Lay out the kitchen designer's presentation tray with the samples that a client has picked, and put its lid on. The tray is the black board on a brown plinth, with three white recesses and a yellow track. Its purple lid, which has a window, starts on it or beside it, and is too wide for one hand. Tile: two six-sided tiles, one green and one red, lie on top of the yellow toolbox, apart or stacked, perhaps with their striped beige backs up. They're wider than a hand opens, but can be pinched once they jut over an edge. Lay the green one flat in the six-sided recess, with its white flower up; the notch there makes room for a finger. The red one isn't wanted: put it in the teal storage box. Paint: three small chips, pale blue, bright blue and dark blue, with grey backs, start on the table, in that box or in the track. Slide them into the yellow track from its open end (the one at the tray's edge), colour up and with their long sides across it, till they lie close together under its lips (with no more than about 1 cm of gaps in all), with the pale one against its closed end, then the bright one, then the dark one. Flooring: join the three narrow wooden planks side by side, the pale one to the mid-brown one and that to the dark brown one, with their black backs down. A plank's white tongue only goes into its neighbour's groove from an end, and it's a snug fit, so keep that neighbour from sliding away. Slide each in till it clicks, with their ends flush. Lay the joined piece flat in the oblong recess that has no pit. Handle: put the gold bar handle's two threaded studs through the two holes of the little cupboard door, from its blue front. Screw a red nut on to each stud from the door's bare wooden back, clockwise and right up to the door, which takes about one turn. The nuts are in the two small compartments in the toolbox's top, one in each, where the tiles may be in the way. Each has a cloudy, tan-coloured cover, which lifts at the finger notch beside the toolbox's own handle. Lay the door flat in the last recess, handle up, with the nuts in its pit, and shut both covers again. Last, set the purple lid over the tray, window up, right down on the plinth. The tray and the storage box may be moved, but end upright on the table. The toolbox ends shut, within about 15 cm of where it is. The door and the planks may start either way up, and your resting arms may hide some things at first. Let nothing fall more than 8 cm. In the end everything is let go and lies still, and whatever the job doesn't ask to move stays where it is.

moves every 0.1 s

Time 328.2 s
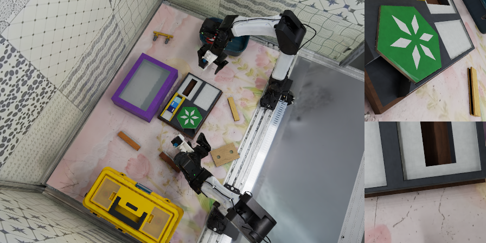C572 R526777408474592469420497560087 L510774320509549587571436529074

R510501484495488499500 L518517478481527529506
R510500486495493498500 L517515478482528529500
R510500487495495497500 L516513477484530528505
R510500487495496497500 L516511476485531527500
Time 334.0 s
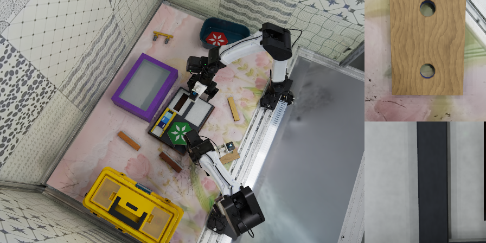C572 R516789377482593467415502553087 L528780302531594514538501407086

R484499491496499504500
R485498492496499504500
R488497494496499504500
R491497496497500503500
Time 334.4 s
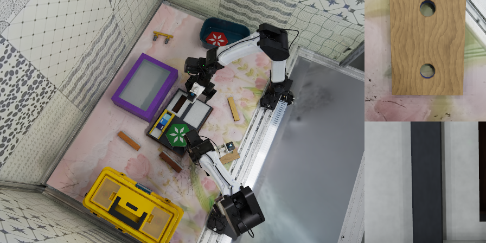C572 R514790375481592465415502553087 L528780302531594514538501407086

R494497497
R497498499
R499498500
hold
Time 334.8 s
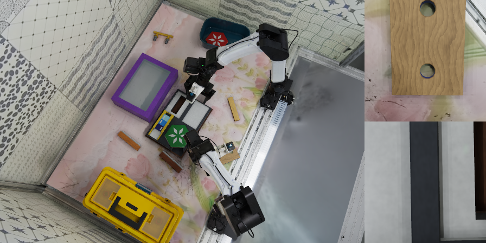C572 R512789374479591463415501552087 L528780302531594514538501407086

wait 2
R506492509
R511486517
R511471523500502500500
R512458528501503500500
R505466542501510499493
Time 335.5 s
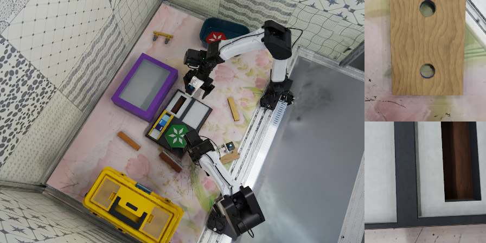C572 R510783378474588461416499554087 L528780302531594514538501407086

R502483552499516497493
R500501561498522495488
R498511563496524493492
R494515561496525493489
